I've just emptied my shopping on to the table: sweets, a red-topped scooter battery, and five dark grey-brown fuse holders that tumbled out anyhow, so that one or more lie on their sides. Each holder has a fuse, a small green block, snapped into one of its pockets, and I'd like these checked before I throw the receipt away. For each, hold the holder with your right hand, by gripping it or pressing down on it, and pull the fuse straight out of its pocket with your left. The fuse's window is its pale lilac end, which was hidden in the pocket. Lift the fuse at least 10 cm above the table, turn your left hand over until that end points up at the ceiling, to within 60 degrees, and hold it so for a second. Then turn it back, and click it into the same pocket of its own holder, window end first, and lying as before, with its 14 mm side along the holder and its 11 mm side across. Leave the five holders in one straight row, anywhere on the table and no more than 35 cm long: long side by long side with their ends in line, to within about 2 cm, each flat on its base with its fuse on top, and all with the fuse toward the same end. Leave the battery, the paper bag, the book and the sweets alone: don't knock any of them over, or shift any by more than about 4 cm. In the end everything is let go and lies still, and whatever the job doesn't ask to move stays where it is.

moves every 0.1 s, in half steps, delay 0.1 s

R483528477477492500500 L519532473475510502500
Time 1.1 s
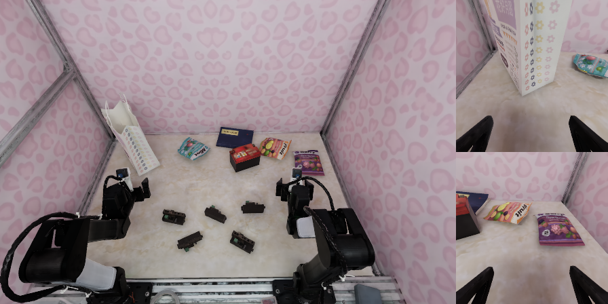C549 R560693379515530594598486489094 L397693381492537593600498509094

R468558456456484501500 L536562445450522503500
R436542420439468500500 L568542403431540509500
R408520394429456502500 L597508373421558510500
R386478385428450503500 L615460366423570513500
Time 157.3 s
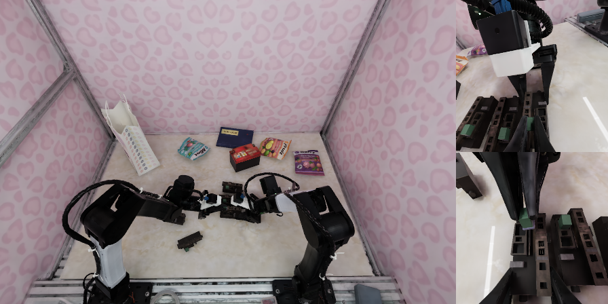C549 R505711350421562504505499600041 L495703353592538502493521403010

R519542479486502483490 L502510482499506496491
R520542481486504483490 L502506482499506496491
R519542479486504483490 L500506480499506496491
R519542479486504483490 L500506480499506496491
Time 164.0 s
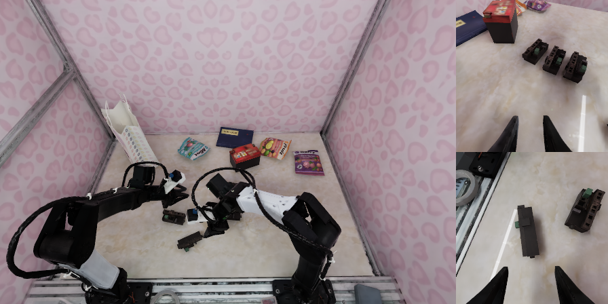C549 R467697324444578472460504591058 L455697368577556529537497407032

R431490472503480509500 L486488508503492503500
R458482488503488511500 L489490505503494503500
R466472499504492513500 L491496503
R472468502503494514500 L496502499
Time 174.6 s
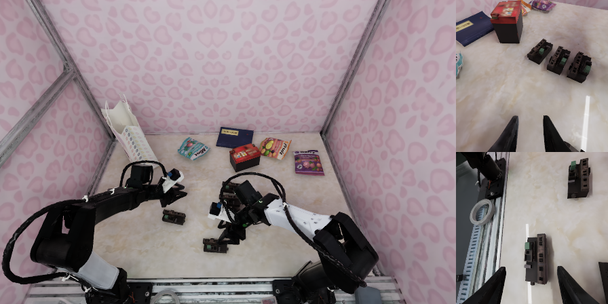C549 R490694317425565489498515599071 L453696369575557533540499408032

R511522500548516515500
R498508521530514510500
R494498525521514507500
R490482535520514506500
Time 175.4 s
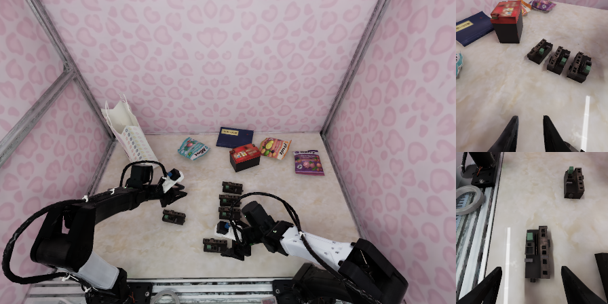C549 R491696316422562501502501600073 L453696369575557533540499408032

R497494517508506503500
R500500511
R501500504
hold
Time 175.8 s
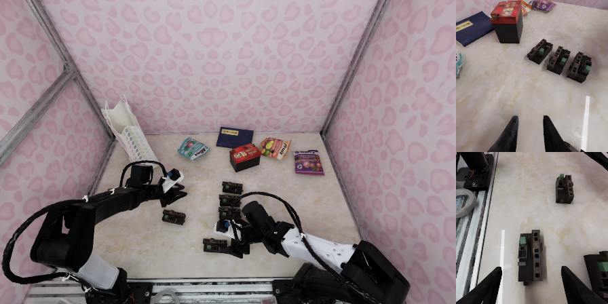C549 R491696317421561504504498600073 L453696369575557533540499408032

hold
hold
R493502504503498506500
R483502508508498511500
R479524507507496513500
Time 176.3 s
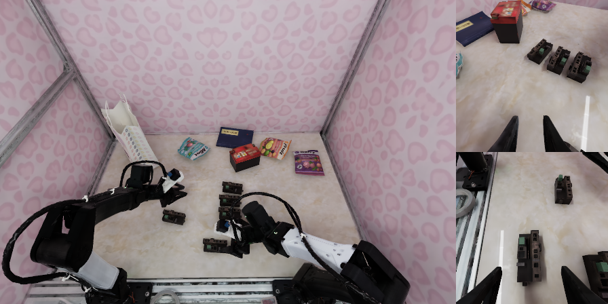C549 R491697318420560506504496600073 L453696369575557533540499408032

R479544504505496511500
R486556500501496507500
R489554497500496506500
R492538497499496504500
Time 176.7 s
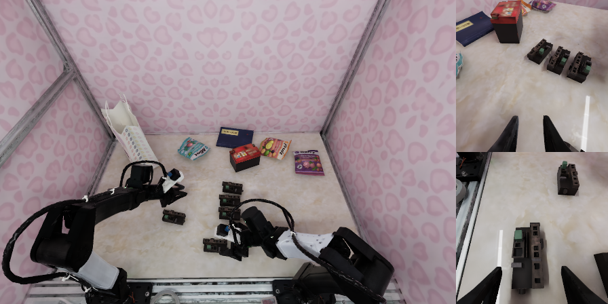C549 R491708317421561505504498600073 L453696369575557533540499408032

R496528493497496500500
R494510494
R494502494
R496502493
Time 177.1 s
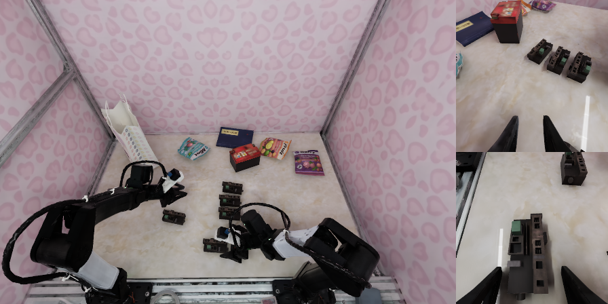C549 R491710317421561505504498600073 L453696369575557533540499408032

R497504494
R497504491
R497504491
R499504493
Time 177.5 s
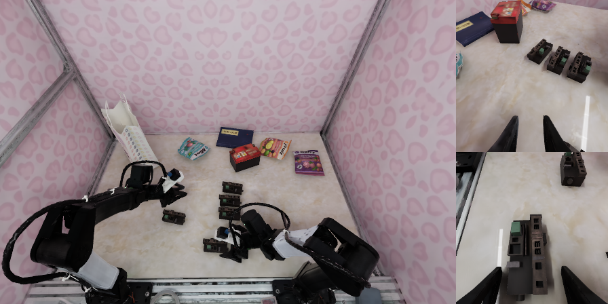C549 R491711317421561505504498600073 L453696369575557533540499408032

R499502493
R497500494
R499498496
hold
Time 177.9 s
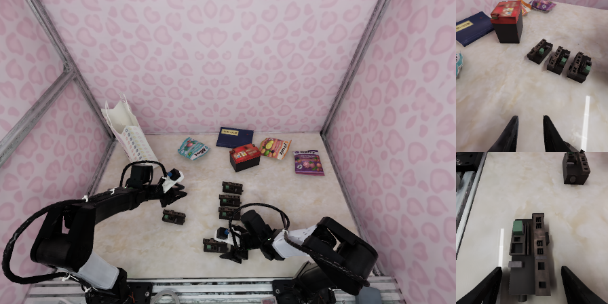C549 R490711316421561503503499600073 L453696369575557533540499408032

hold
hold
hold
R499500501500500500460
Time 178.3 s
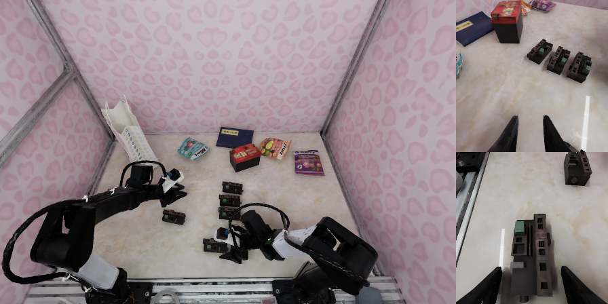C549 R490711316421561503503499600073 L453696369575557533540499408032

R499500501500500500460
R499500501500500500460
R500500500500500500460
R500500500500500500460
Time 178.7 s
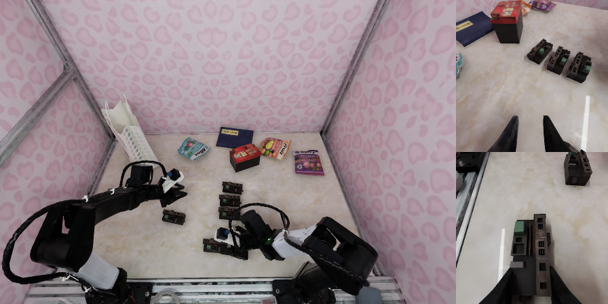C549 R490711316421561502503499600041 L453696369575557533540499408032

R500500500500500500460
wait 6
R510486487493498493490
R520472475486496486490
R519438479490494490490
